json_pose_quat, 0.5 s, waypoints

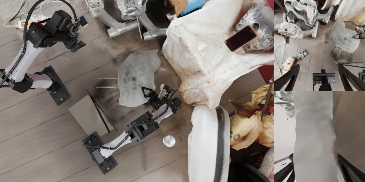R 416 -89 67, -9 91 -40, 9 -39 -92, 91. L 276 271 417, 46 0 -89, -3 -100 -1, 92. Camera 269 -218 1554, 7 11 -99, 82 -58 0
{"right": {"position": [0.416, -0.089, 0.067], "rotation": [0.547, -0.834, -0.064, 0.014], "gripper": 0.091}, "left": {"position": [0.276, 0.271, 0.417], "rotation": [0.002, -0.971, 0.015, -0.237], "gripper": 0.092}}

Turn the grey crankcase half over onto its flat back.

{"right": {"position": [0.391, -0.104, 0.091], "rotation": [0.615, -0.778, 0.079, -0.098], "gripper": 0.092}}
